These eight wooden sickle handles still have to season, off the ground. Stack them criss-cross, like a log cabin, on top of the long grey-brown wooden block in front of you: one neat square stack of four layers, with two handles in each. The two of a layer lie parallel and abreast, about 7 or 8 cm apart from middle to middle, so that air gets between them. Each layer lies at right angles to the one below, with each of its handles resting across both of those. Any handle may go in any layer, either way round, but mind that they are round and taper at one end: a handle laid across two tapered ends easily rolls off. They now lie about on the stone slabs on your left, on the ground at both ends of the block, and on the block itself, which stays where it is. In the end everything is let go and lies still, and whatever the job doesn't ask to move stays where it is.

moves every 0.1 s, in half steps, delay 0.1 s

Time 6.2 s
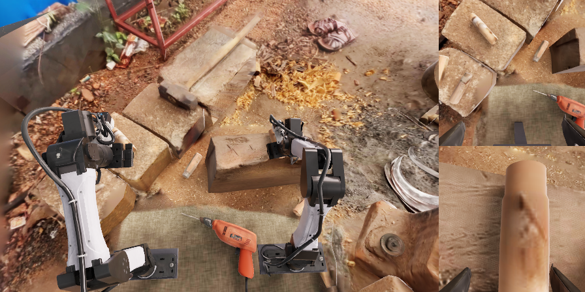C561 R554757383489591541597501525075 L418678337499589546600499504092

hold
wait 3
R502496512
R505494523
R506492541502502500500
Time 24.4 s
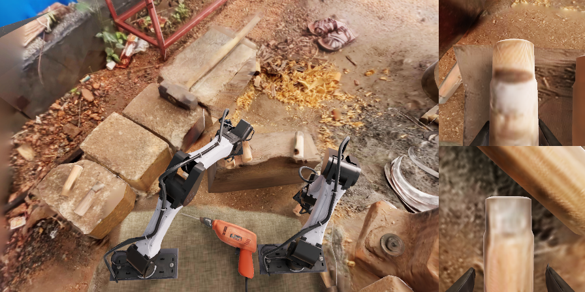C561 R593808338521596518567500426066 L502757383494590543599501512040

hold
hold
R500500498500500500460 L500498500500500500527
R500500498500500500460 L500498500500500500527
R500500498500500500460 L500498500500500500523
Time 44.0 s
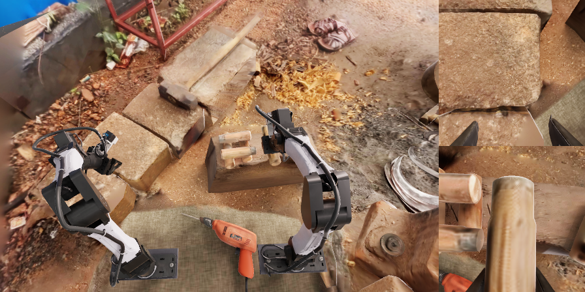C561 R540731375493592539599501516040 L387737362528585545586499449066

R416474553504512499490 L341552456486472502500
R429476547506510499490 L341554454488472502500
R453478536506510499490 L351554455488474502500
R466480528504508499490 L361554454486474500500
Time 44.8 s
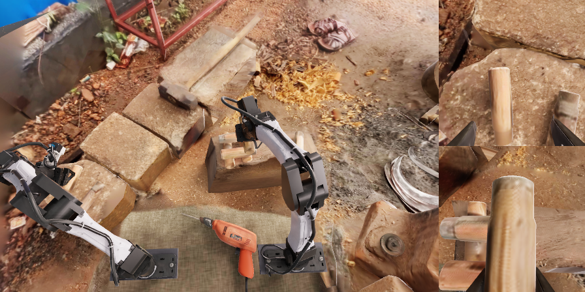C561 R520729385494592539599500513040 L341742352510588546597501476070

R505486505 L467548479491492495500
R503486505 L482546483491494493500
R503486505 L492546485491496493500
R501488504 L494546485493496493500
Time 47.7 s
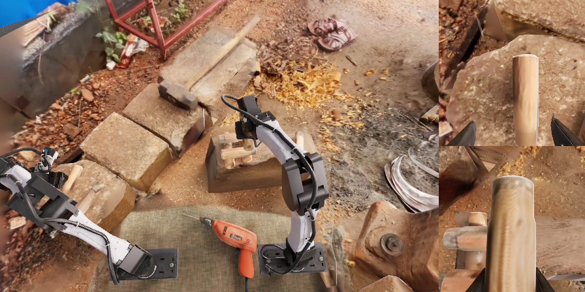C561 R520729388494589544599500512040 L332751351504589546599504484070

R505562478490500497490 L533602507492496487500
R502554482490500497490 L532584502493498489500
R503554480490500497490 L528570500493498489500
R502550482490500497490 L527556496493500489500
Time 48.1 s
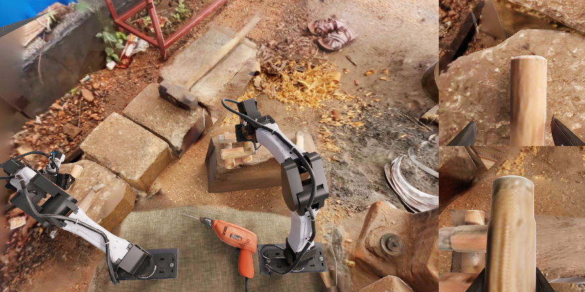C561 R520731388494589545599501512040 L333760353505589545599502485070

R505548480488500496490 L525548495493500491500
R503546480488500496490 L525540497495500493500
R503546480490500497490 L522534499497500494500
R503546480488500496490 L525534495495500491500
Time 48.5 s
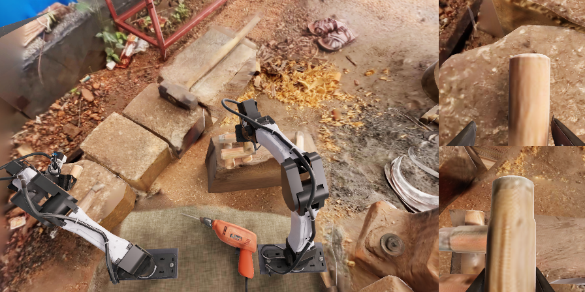C561 R520733387494589545599500512040 L333763354505589545599501485070

R502540484490500497490 L525534493495502491500
R501528490492500497490 L525532495495502491500
R501526492494500499490 L525532495495502491500
R503516496 L523530495495502493500
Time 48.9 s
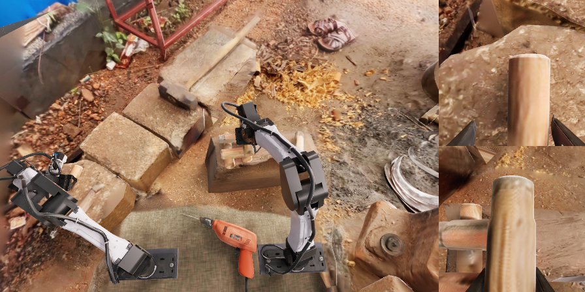C561 R520736385495591542599500512040 L334765353507590544599500485070

R500508498 L517520496
L506508499
hold
hold
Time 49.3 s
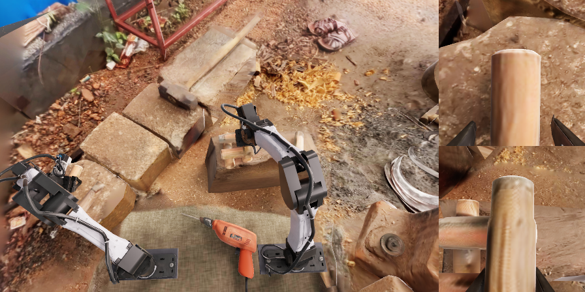C561 R520737385496591541599500512040 L337767353509590542599497484070

hold
R500500500500500500527 L498498500500498500460
R500500500500500500527 L498498500500498500460
R500500500500500500523 L498498500500500500460
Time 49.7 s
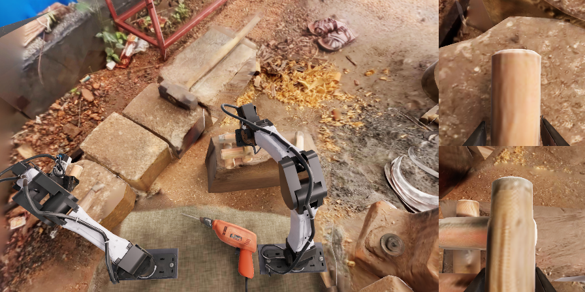C561 R520737385495591541599500512054 L337767353509590542599497485045

L498498500502500500461
L498498500502500500461
L498498500502500500461
R500482500 L499480496
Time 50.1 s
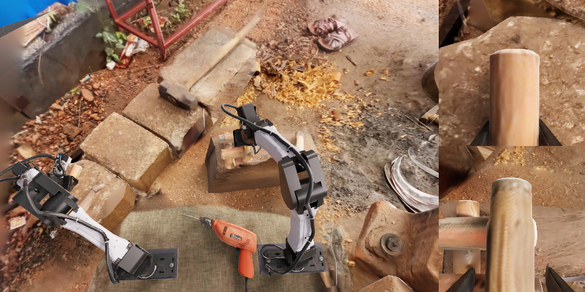C561 R520737385495591541599500512066 L336767353509590542599498485041

R500464500 L499462492
R504428503 L508430487
R502390514508500503500 L514398488
R541382526514508504500 L547376498505498507490
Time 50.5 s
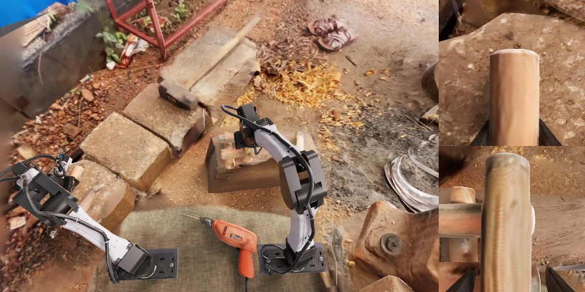C561 R521737382498594535599498512066 L339766351512591540599493485041

R584392524516516504500 L571364514509496511490
R627434518516522504500 L607384527509492511490
R649472515516526502500 L634412541507492509490
R656508499510524501500 L651436535503488505490
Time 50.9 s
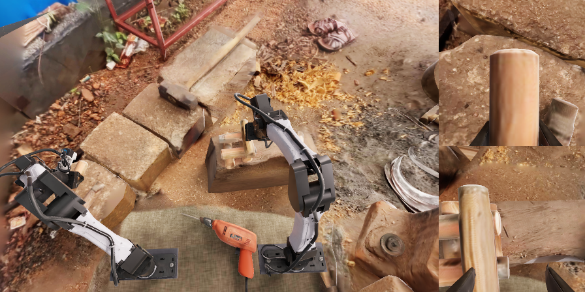C561 R535727385500592539600499501066 L353752352510590541599496485041

R653532489502520500500 L649446529502486502490
R641530489502518500500 L642446528502482502490
R630522492504516499500 L637442529503480505490
R608518493502512498500 L637444531505478505490
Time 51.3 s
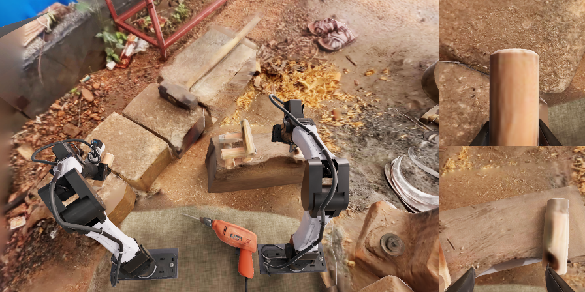C561 R561734384507591540599500484066 L381748357510591540599496486041

R592520493500508498500 L637446529505478505490
R567518495500504500505 L637450529503476505490
R551522493498502500505 L635450529503476505490
R527518494 L633450529505474505490
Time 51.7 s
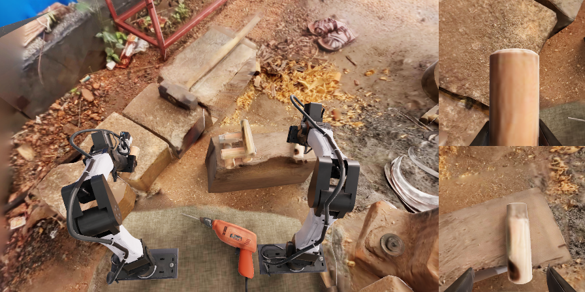C561 R576737383511591541597499475069 L408743362507592539599497489041

R513510496 L631450528508474503490
R506506497 L631450528508472503490
R506504497 L629446534508472503490
R506506497 L629436546512472504490
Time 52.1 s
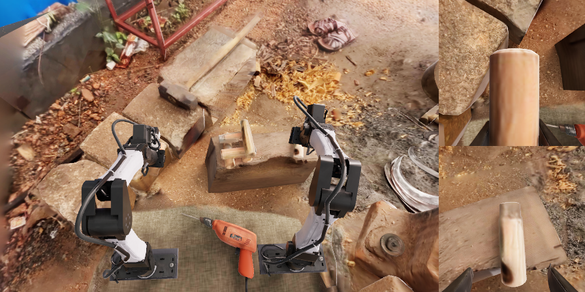C561 R577738383511591540597499475070 L438740364505593537600497493041

R506506497 L629440556514472504490
R506504497 L633452549510472503490
R504504499 L635456547510474503490
L635454549512474504490
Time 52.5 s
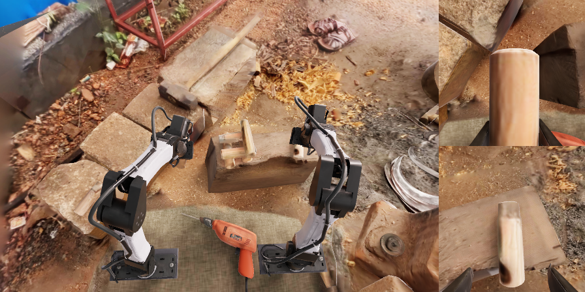C561 R578738383511591540597499476070 L461735370502593538600499497041

L636450553514474502490
L630450550514476502490
L623452547514478500490
L603456545514480500490
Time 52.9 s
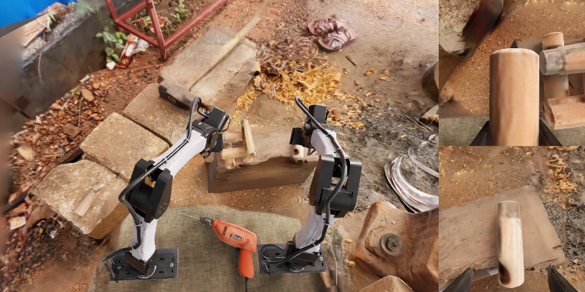C561 R578739383510591540597499477070 L489732375498593537600501504041

L587458540514482500490
L560464535512484500490
L544466530514486500490
L521470523512490502490
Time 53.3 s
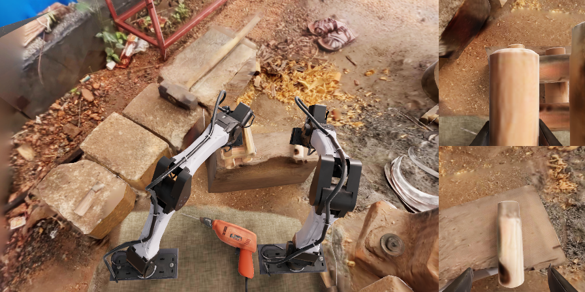C561 R578739383510591540597499477070 L501730378496593538600500508041

L506472517512492502490
L498474514510494503490
L496474514510496503490
L496474514510496501490
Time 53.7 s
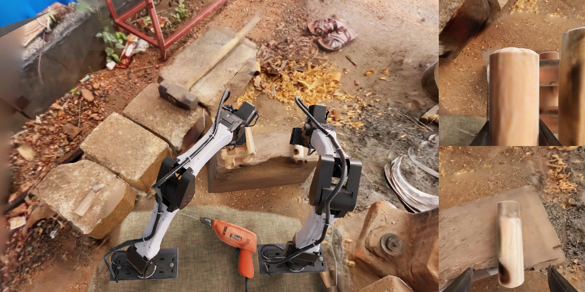C561 R578739383510591540597499477070 L503729379496592538599500511041

L496476512510496501490
L497480510508498501490
L499480508506498501490
L501484506
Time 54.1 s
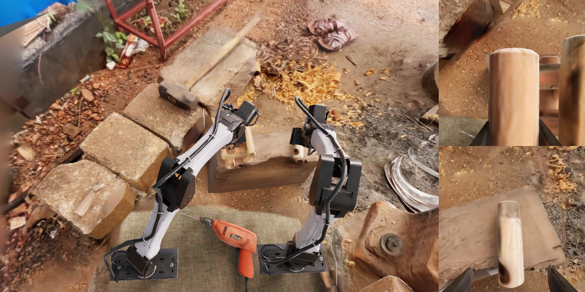C561 R578739383510591540597499477070 L503728380494591541599501512041

L502492502
hold
L499506496
L499506496
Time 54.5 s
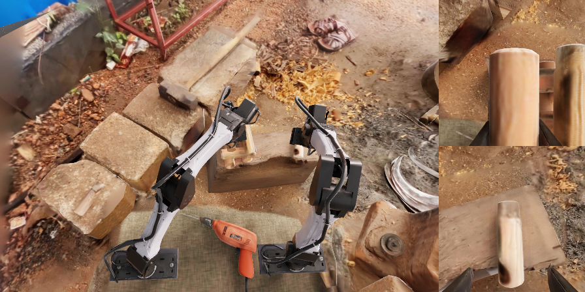C561 R578739383510591540597499477070 L503726381494590543599500513041

L499506496
L499506496
L498506498
L498506498
L498506498
L498506498
L498506498
L498506498
L498506498
L500504498
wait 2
R499518504500498500500 L502518500
R501538508 L502532502
R501564508498494502500 L505542505
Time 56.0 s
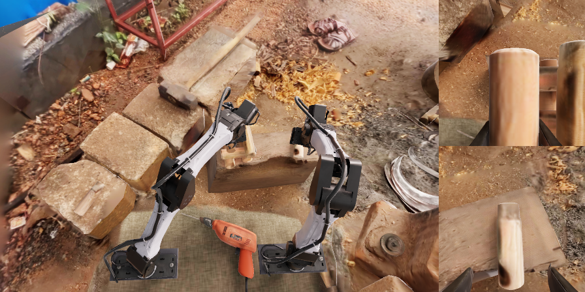C561 R578739384511590541597499477070 L503728381493591542599501513040

R500584502496492501500 L505540505
R498582498494494503500 L505534505
R495574495494494503500 L504530503
R494554497496496501500 L504522503
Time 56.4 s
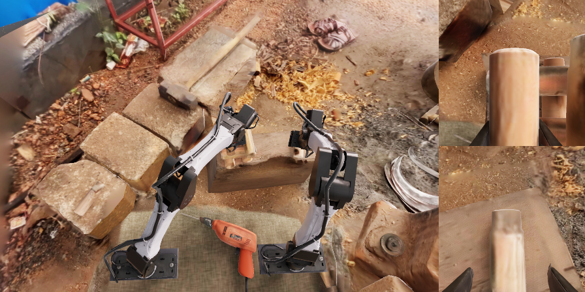C561 R579750387510590542598499478070 L503734381493591541599501513040

R495544495 L504516503
R495532493 L504508503
R495524491 L505504505
R495518491 L505500505
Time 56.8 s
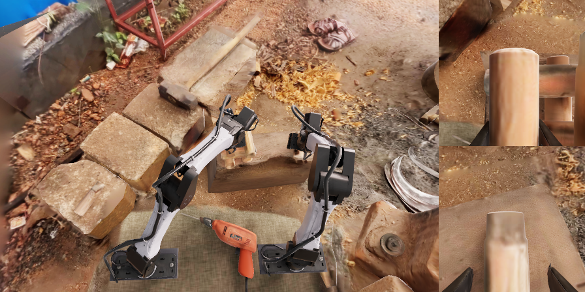C561 R579756388510590542598500478070 L503736381493591541599502513040

R495514491 L505500505
R495512491 L505500505
R495512491 L505500505
R495510491 L504502503
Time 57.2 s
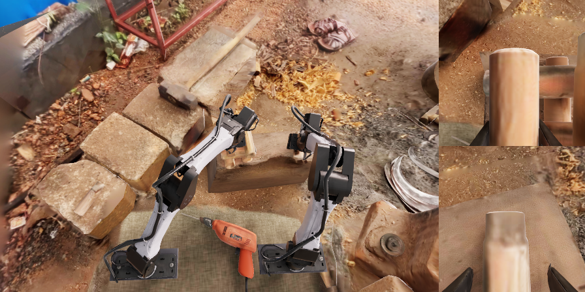C561 R579756387509591541598500479070 L503736381493591542599501513040

R495510491
R497506495
R496504497
hold
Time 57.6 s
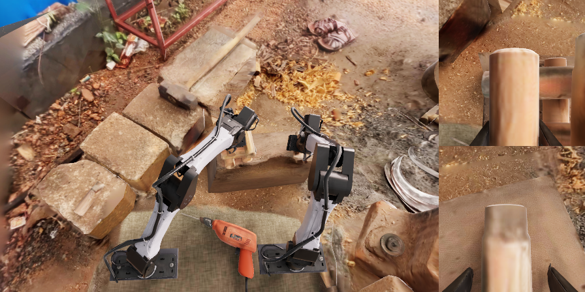C561 R579758386509591540598499479070 L503736381494591542599501513040

hold
hold
hold
R500498500500500500460 L500500500500500500527
R500498500500500500460 L500500500500500500527
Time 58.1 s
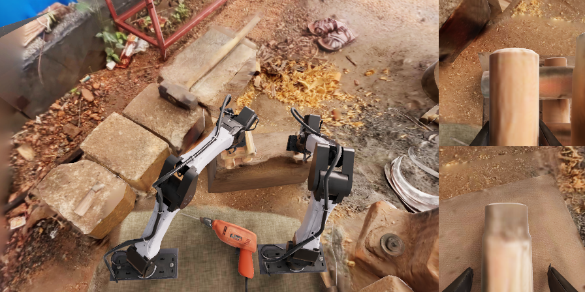C561 R579758386509591540598500479061 L503736381494591542599501513042

R500498502500500500460 L500500500500500500523
R502498500500500500461
R504498501500500498461
R502498500500500498461
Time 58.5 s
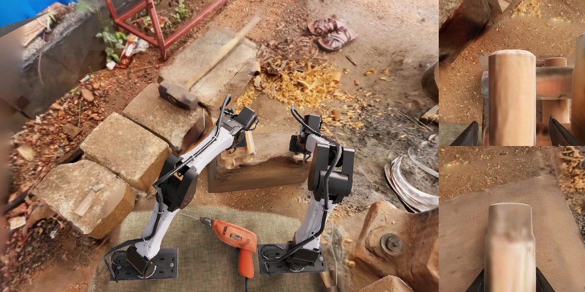C561 R579758386508591540598500480040 L503736381494591542599501513066

R501480496 L500482500
R499462494 L500462500
R494428487500496500490 L498428502
R490394484504494501490 L503396508506502497500
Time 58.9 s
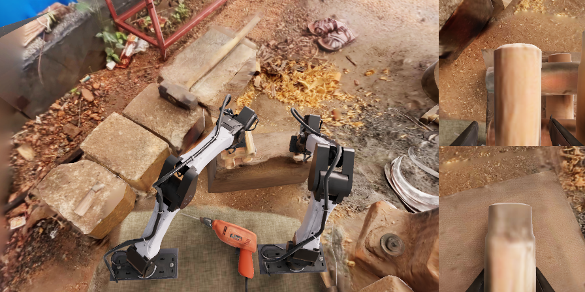C561 R578758384508592537598500480040 L502735380492592539599503513066

R473354494512478498490 L464398495511506495500
R455324502518464499490 L426416482512510498500
R424326508520440499490 L379448457510516503500
R395334518524420501490 L350454457514520502500
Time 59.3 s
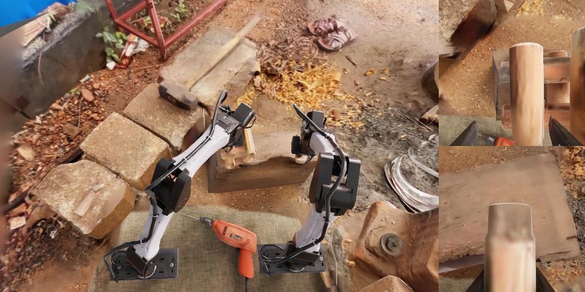C561 R574744376503595532599500490040 L497727377493591541599503510066

R378366517522406503490 L339470453514522504500
R373390513520398505490 L340488445511526506500
R375410513520396505490 L348500443509528507500
R373420513521396507490 L351504441509530507500
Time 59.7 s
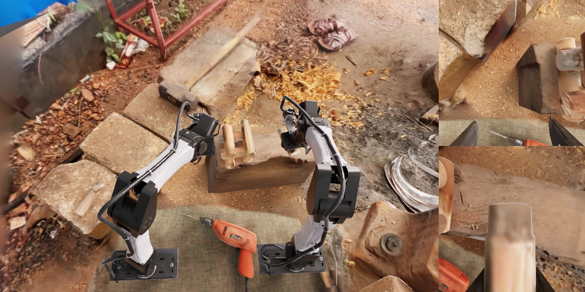C561 R555729375484594529592503539040 L468728367496588547600503503066

R373432515521396507490 L354502443511532508500
R371446510517394508490 L356504444511534506500
R372462508513394508490 L360506444511536506500
R372466506513394510490 L364508445511536506500
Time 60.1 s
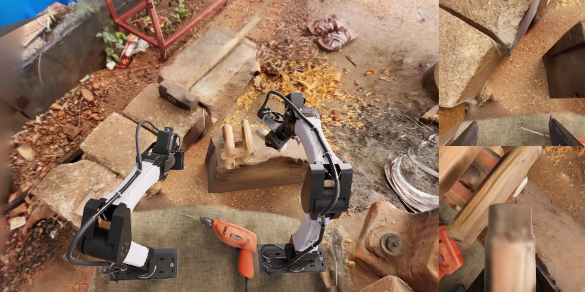C561 R538723375470593520565504576040 L444732359497586551600505497066

R378462507515400510490 L372510444513540506500
R384460506514406512490 L374510446513542506500
R400462508514418512490 L376510446516544504500
R412466508514428512490 L380508451518546504500
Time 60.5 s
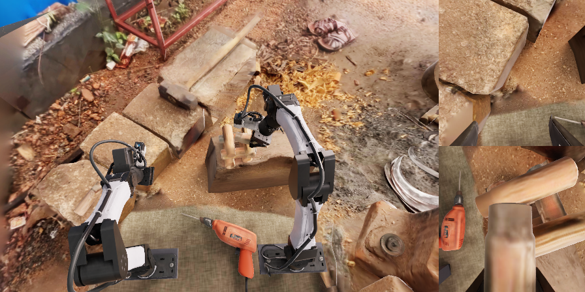C561 R518721373461592499516507598040 L414738347501585553599506489066

R430472507514444512490 L383506454522548505500
R443474506513458510490 L385510458522550505500
R461474505509474509490 L383516457522550505500
R473476506507484509490 L375504467525548508500
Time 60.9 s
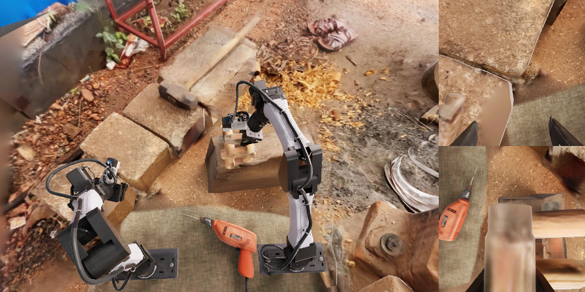C561 R511720373461592494494504600040 L394744337508584554598504479066

R479478505507492509490 L372490478533546513500
R481478503505494509490 L373488480532544515500
R482478501503496508490 L389486485530540516500
R482478501503496508490 L401486488528534516500
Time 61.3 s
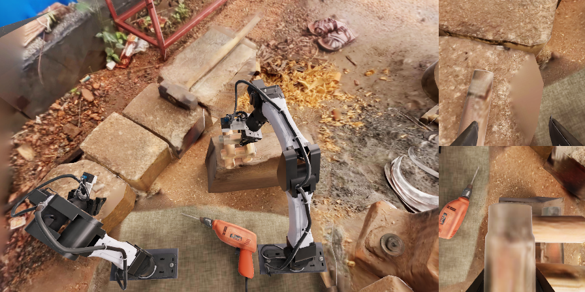C561 R510719374460591493490503599040 L371749328519580557593503465066

R484482502503498506490 L424482496526528516500
R488490500 L438482497522520513500
R494494499 L461478503518514513500
R498496500 L475476507515510510500
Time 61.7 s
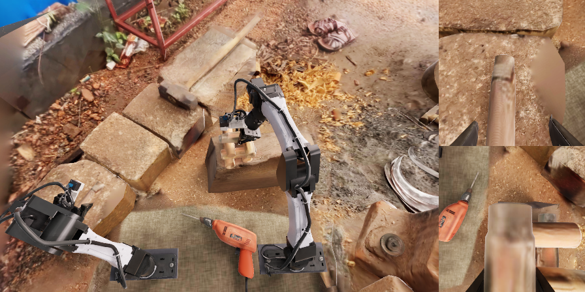C561 R508717374458590494489501599040 L362750326522577560590508457066

L485476508513506508500
L485476508511504506500
L485476508512502504500
L485478508512502504500
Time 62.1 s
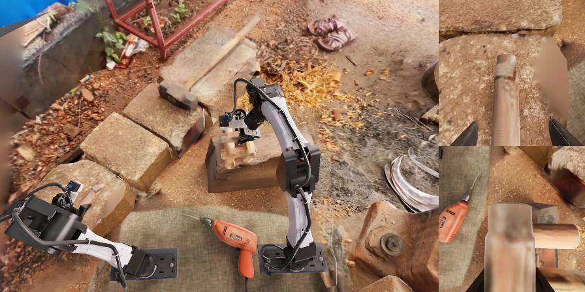C561 R508717374457590494488501599040 L361750326522576561588511454066

L487482506510500503500
L494488503
L498492502
L496494501
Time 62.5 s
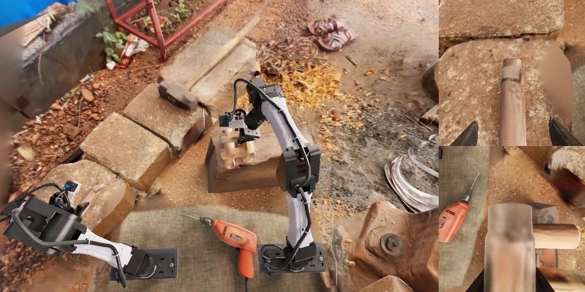C561 R508717374457590494488501599040 L360748327522574564588513454066

L498496500
hold
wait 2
R504516501 L501518506
R508532501 L502538514
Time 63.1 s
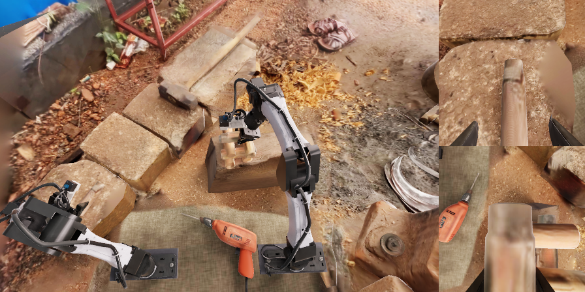C561 R508717374457590494488501599040 L360748327521573564588514454066

R510544499 L509564523498498498500
R515548494 L523588525495496489500
R515540496 L537590525492496483500
R513534494 L535582521492496483500
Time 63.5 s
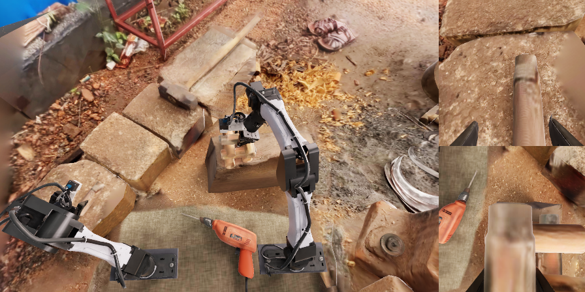C561 R507723374457590493488502599040 L357755331517573566587520455066

R511524495 L530566514492496487500
R511518495 L529556510491498489500
R510510497 L528546504491498489500
R511508495 L526540502493498491500
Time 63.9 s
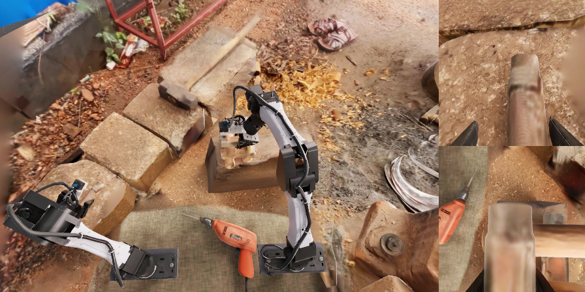C561 R507726374457590493488502599040 L358762334519573566588518456066

R511506495 L524532499493498491500
R511506495 L525528497493498491500
R512504498 L525526497493500491500
R510504497 L525526497493500493500
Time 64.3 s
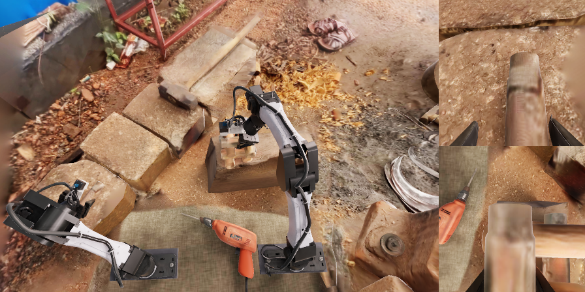C561 R508727374458590492488503599040 L358763334519573566588517456066

R508500497 L525526497493500493500
R508498499 L521520497493500493500
R506498499 L511514495495498495500
R504498499 L505506497
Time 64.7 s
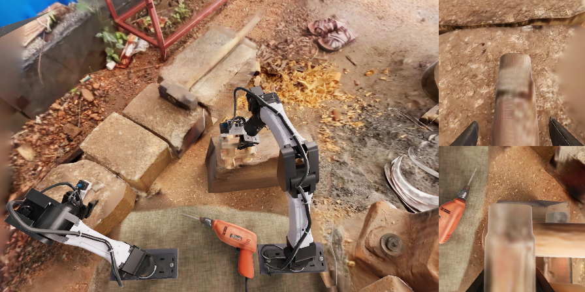C561 R508728374458590493488503599040 L360766334521574565589514456066

L502504498
hold
hold
hold
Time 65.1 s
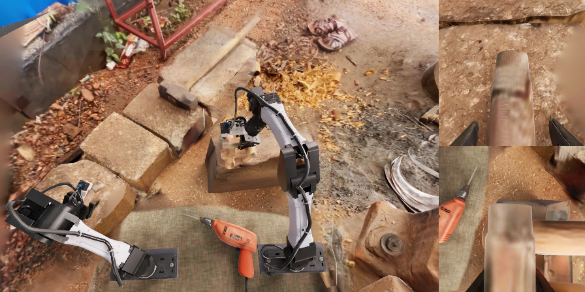C561 R509728374458590493488503599040 L361767334521574564589512456066

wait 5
R500498500502500500527 L500498500502500502460
R500498500502500500527 L500498500502500502460
R500496502502500500523 L502498498500500500460
L502498498500500500460
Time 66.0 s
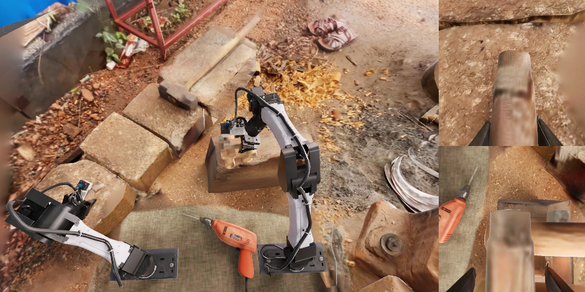C561 R509727373458590493488502599066 L361766334520574564589513456042

L502498498500500500460
L502498498500500500460
hold
R499484504 L503482492
R500468502 L502468486
R503436505 L516440486502504500490
R507414507504504501500 L521416491503508505490
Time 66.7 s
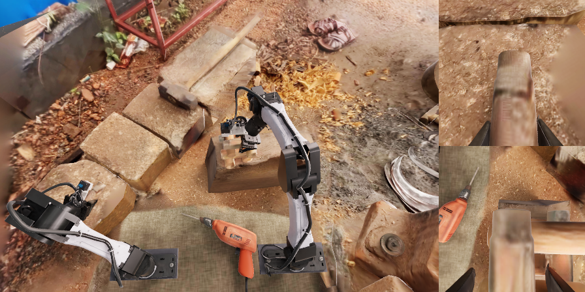C561 R509725372458590492488503599066 L363766333523575563589509456042

R545422498506522501500 L546404516507516511490
R583442485504538501500 L570410536510520516490
R624460463498556500500 L608420551507526509490
R639474457498564500500 L624426554505526505490
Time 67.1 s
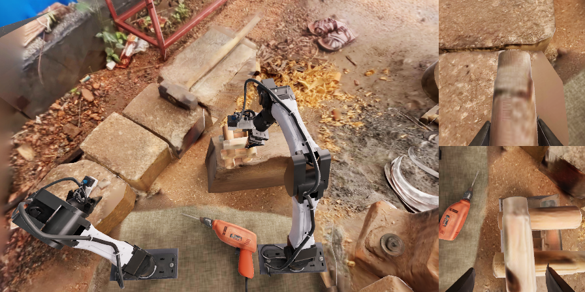C561 R520712370456590502503499600066 L377754335528574560584511446042

R640486449494568499500 L622426555503524505490
R639492447492568499500 L622426553504520503490
R628496451492564499500 L622428551502518500490
R619498456492560501500 L624430550500518498490
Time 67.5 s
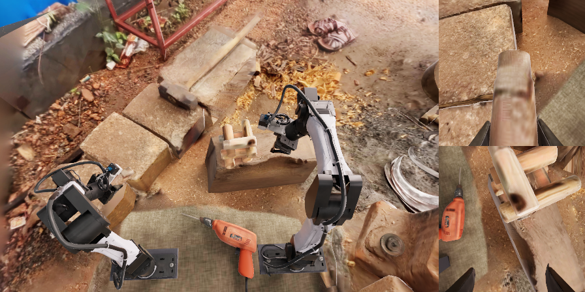C561 R545708363460590518538498592066 L400744344538574555573513433042

R598500463492552501500 L624430550500516498490
R585502467492544501500 L622430551500516498490
R562504476494532501500 L620428553502516500490
R547506480494526501500 L617422559502516500490
